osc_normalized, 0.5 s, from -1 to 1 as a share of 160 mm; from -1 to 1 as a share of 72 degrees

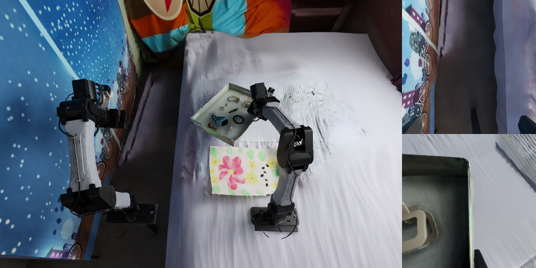R 477 -279 119, 50 -25 -83, -53 -85 -7, 5. L 275 351 311, 49 -1 -87, -1 -100 0, 95. Camera -196 5 981, 53 1 -85, 2 -100 0

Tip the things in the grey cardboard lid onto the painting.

[-0.004, 0.159, 0.033, -0.052, -0.012, 0.505, 1.00, 0.000, 0.000, 0.000, 0.000, 0.000, 0.000, -1.00]
